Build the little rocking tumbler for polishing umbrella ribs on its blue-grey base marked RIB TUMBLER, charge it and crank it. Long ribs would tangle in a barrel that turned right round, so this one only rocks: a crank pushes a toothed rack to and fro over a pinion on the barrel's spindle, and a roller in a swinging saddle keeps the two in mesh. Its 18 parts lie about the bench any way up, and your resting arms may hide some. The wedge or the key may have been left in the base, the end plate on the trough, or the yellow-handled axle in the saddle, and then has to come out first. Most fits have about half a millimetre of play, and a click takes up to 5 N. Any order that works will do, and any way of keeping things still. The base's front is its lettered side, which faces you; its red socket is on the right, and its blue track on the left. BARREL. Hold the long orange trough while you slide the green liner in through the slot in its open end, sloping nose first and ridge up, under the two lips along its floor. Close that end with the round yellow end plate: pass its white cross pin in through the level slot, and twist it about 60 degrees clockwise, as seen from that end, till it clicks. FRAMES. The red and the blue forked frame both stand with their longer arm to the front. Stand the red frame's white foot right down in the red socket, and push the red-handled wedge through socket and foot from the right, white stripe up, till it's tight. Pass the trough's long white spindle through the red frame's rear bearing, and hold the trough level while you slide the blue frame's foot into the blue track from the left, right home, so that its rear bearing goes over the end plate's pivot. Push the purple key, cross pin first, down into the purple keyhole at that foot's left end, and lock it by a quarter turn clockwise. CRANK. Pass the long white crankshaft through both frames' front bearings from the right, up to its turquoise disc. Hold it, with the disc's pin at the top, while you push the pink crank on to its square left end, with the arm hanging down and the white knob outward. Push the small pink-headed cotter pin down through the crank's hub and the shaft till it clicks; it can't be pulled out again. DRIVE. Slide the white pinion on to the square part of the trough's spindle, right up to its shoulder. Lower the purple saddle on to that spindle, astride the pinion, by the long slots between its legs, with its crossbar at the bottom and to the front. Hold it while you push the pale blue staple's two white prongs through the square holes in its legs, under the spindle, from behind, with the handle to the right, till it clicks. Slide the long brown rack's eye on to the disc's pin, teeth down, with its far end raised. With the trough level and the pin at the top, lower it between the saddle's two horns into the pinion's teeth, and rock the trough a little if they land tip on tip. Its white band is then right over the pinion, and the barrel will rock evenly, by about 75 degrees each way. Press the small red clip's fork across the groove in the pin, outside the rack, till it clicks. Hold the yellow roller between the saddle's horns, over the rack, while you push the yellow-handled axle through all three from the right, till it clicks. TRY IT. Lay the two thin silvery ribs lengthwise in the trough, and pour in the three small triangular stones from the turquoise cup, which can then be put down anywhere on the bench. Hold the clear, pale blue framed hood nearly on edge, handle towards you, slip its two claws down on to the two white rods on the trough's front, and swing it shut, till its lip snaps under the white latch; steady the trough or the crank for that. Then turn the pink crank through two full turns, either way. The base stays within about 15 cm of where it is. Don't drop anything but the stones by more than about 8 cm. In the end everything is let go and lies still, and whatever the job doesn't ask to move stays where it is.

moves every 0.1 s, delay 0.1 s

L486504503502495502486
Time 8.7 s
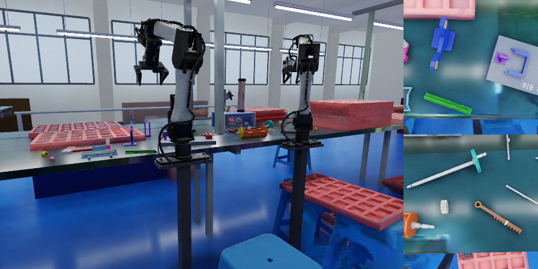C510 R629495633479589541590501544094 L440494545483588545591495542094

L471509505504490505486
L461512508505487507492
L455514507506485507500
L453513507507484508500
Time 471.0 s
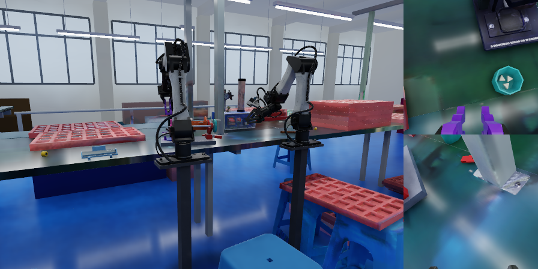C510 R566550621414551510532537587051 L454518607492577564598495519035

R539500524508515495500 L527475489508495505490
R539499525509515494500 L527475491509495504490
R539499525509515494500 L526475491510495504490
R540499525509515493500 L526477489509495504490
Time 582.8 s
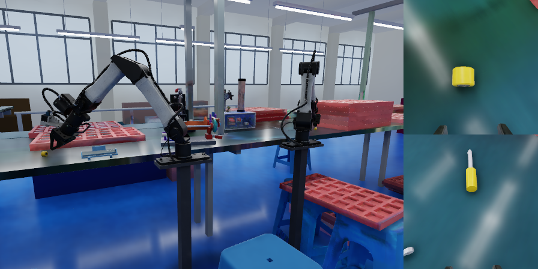C510 R678562656544560567585498447029 L342560510432572515514493599037

R512487515508499497500 L494496497498499503500
R512488515508499497500 L498499499
R511488513508499497500
R509487511508499496500 L501502501
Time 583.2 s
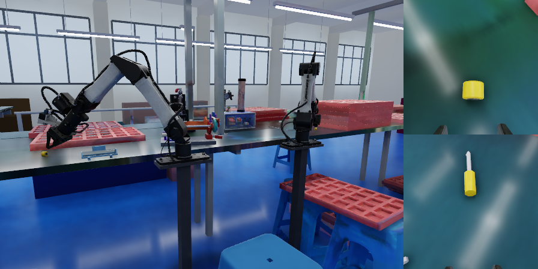C510 R679564657544560567585498447029 L340558509430570513513495599037

R508485510508499496500 L501501501
R508483510509499496500 L501501501
R508483510509499496500
R508483509508499496500
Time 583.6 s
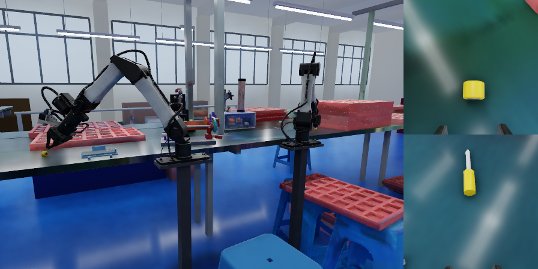C510 R680564658544560567585498447029 L340559509430570513513495599037

R508483509508499496500
R507484508507499497500
R505487507506499497500
R502491506504499498500
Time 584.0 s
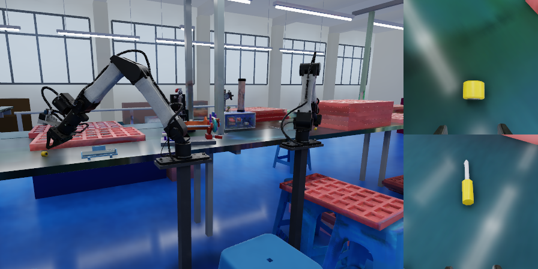C510 R681561659545556570584499447029 L340559509430570513513495599037

R501495503503499498500
R500498501
hold
R499502498
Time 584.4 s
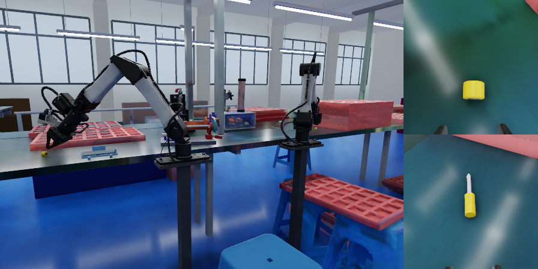C510 R682559661545552572585500447029 L340559509430570513513495599037

R499503498
R499504498
R499504498
R499504498
R499503498
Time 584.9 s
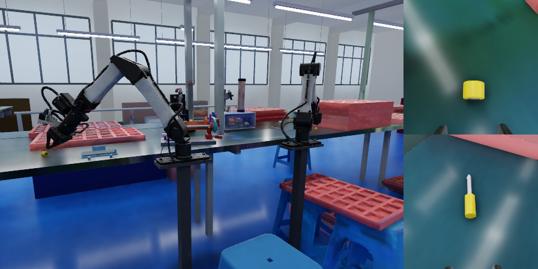C510 R682559661545552572585499447029 L340559509430570513513495599037

R499502498
R499502498
R499502498
R499502498
R499502498
R499502498
R499502498
R504507508499499501500 L495504501499501500500
R510511518500498500500 L490508502497501501500
R515515526500497500500 L487512503497502501500
R519510533502497499500 L488516504496502500500
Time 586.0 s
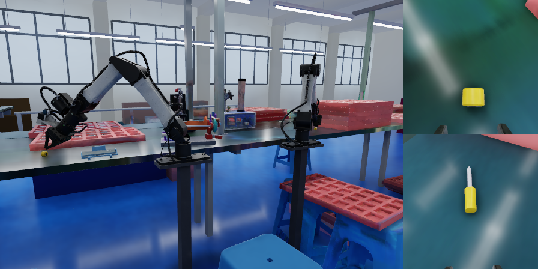C510 R683566663544556570586499448029 L338560510429570513514496599037

R520503534504497498500 L487515503497502500500
R518500532504497498500 L487512503
R515499526504497499500 L489510502
R514498522503498499500 L493508502
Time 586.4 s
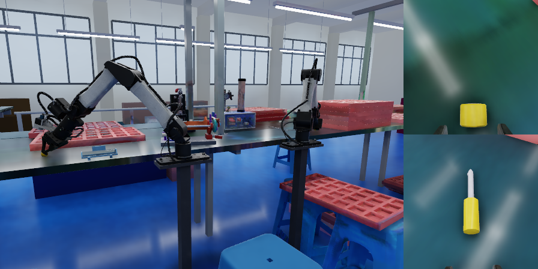C510 R688570670542555572587499450029 L334565510430570513515498599037

R512497519503499499500 L494506501
R510498518 L496505500
R508499515 L496504500
R508499514 L496505501
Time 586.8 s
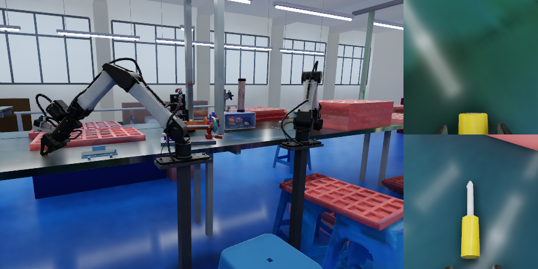C510 R690571674543554572587499450029 L333566510430571513516498599037

R508500513 L495505501
R506500511 L496504501
R506501510 L497502501
R505501509 L498501501
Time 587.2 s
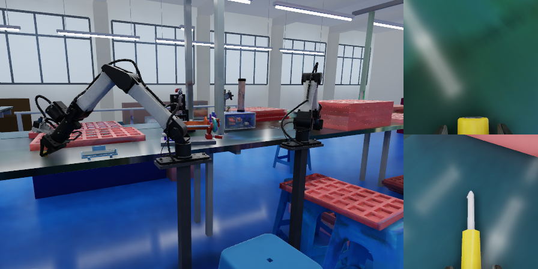C510 R692571677543553573587499450029 L332567511430571512516498599037

R505501508 L498501501
R504501506 L498501500
R503501505 L498501501
R503501505 L498501500
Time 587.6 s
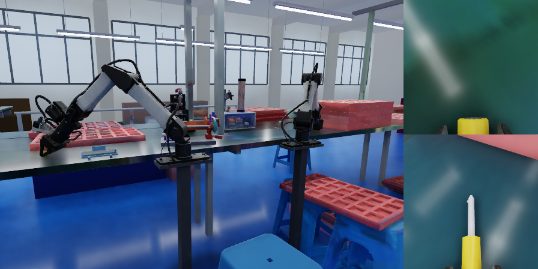C510 R692571677543552573587499450029 L332567511430571512516498599037

R503501505
R503501505 L498499499
R502501503 L498498500
L498498500
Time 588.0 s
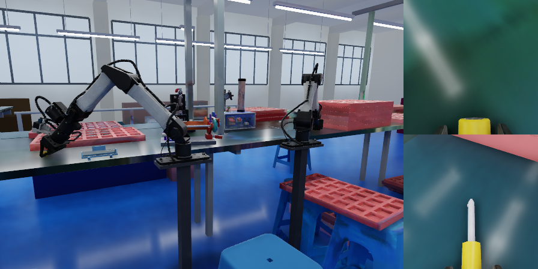C510 R693571679543552574587499450029 L332568510430571512516499599037

hold
hold
hold
R500501500500501500481 L500500501501500500481
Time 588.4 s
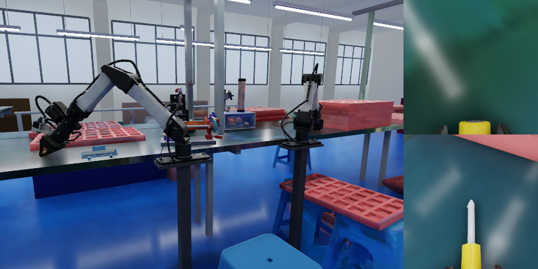C510 R693571679542553574587499451029 L331567510430570512516499599037

R500501500500501500481 L500500500501500500481
R500501500500501500489 L501500500501500500490
hold
hold
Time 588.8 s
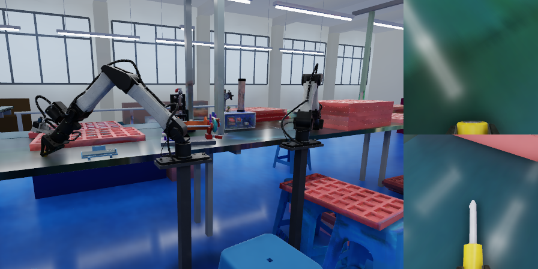C510 R693571679542553574587499451013 L331567510429570512516499599022

hold
R500501500500500500487 L501501501501500499478
R499501500500500500487 L501501501501500499478
R499501500500500500488 L501501500500499499479
R499501500500500500488
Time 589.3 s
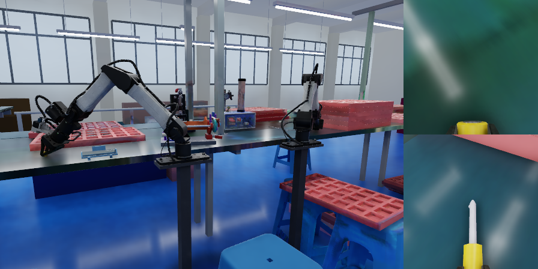C510 R693571679542553574587499451013 L331567510429570512515499599021

R499501500500500500488
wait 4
R499495498 L503495500500500498490
R498490497498500501490 L505489500500501497490
R494477498498498500490 L507477502499502496490
R490465499498496500490 L509467504499504496490
R477460499498490498490 L513455511498507496490
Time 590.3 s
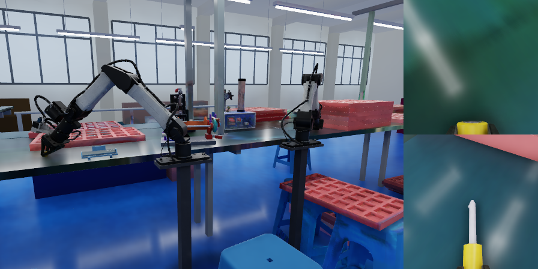C510 R692571678542555572587499451013 L332567510433573511515499599021

R466456501501485495490 L515444518498511498490
R456456502502481493490 L516434525498514499490
R448465500501479494490 L518430531499517501490
R448470499501479494490 L522433534500518501490
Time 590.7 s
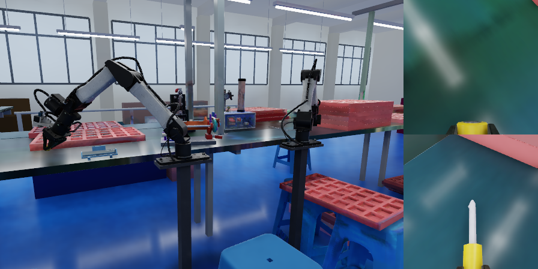C510 R683563678534555576592495462013 L335557513437576514521500598021

R449472497501480494490 L527438533499519500490
R462474498502484495490 L522452525500515499490
R462473497503484495490 L524455527499516500490
R459472495503483495490 L529456530499518500490
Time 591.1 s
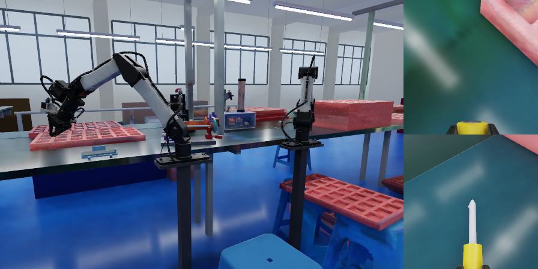C510 R671561678524555580597492476013 L339547520440577520533501595021

R451471493502481494490 L534452536499520500490
R461471496503484495490 L527454531501517501490
R460471495504484495490 L528455532501518502490
R458475491503483495490 L532459532501519502490
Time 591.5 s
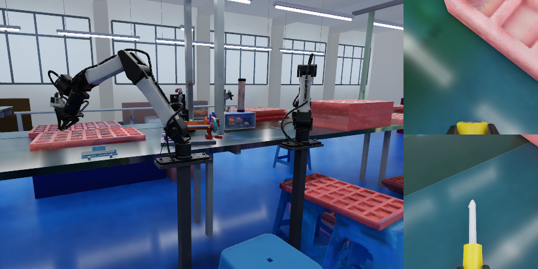C510 R660557677515555582599488490013 L345541528445579527545501589021

R452477488503481495490 L537461535500521501490
R447474488503479495490 L542462539500523501490
R447473487504479494490 L544465539500524500490
R449474484504479494490 L544467536500523500490
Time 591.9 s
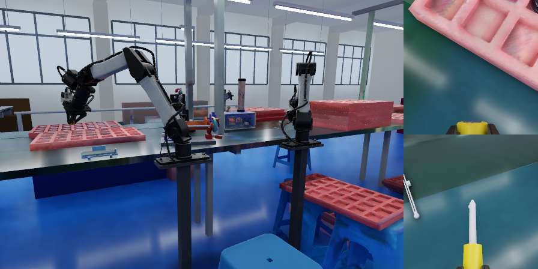C510 R647555674504555584599484506013 L353536538451581534559502581021

R449476482504479494490 L545471534500523500490
R449478480504479495490 L546472534501523500490
R451480479504479495490 L547474532501523500490
R451480478504479495490 L550477531501523499490
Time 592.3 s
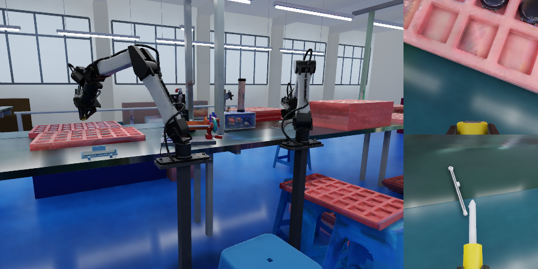C510 R633552669491554584595479523013 L362532548459582541573502569021

R451481477505479495490 L552481529500523498490
R451482476505479495490 L553485527500523497490
R451483474505479496490 L555488526500523497490
R452483473505479496490 L557490524500524497490
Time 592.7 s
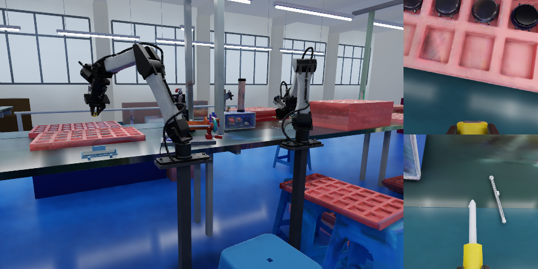C510 R619549664479553582588475539013 L372530557468582546584502554021

R454483473505480496490 L556489522501523497490
R454484472505479496490 L557488522501523497490
R454486470505479496490 L557487522502523497490
R457487470505480496490 L556488520502523497490
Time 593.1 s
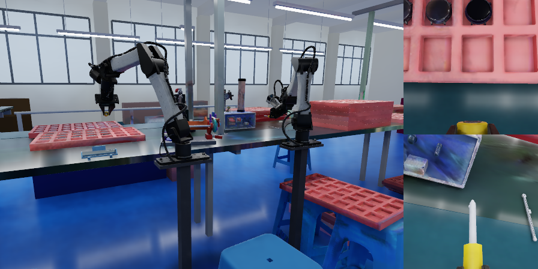C510 R606547658467552579579470553013 L384530564478584550592501538021

R457488468505480496490 L558488519502523497490
R457487467506479496490 L559489518502524496490
R460488468506480497490 L558489516502523496490
R460488466506479497490 L560488515502523496490
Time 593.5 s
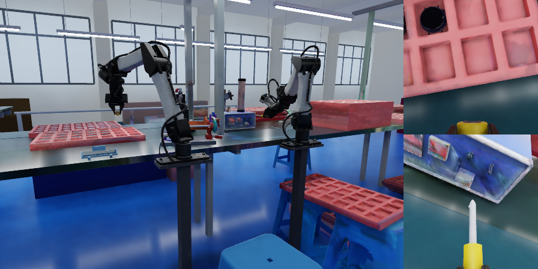C510 R594545651455551574567464565013 L395530572489584553598499520021

R460489465506479497490 L562489514502523496490
R461489465506480498490 L560488512502522496490
R462489463506480498490 L560488511502523496490
R463490461506480498490 L561488510502524495490
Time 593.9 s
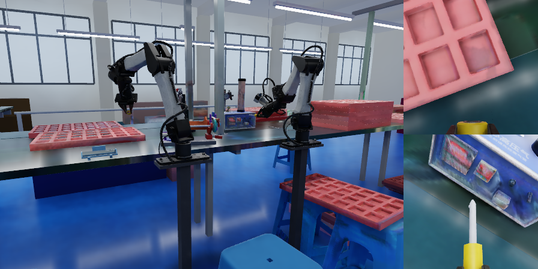C510 R582544644444549567553460574013 L408530578500584554600498502021

R466490462506480498490 L559489508502523495490
R466490461506480498490 L561488507503523495490
R467491460506479498490 L563488507503523494490
R469492460506480499490 L560487505503522494490
